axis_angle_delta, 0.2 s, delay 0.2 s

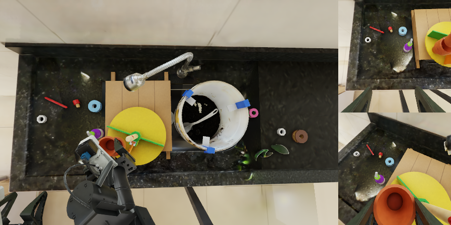R 399 133 225, 62 38 -68, 51 -86 -1, 59. L 289 308 262, 57 -1 -82, -2 -100 0, 69. Camera 459 -10 692, 8 -7 -99, -1 -100 6

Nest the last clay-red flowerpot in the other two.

right position: -0.6 -0.6 -3.0; rotation: -0.68 0.74 -0.01 2.5; gripper: 1.8
left position: 0.0 0.0 0.0; rotation: -0.69 -0.12 -0.71 0.1; gripper: 6.8
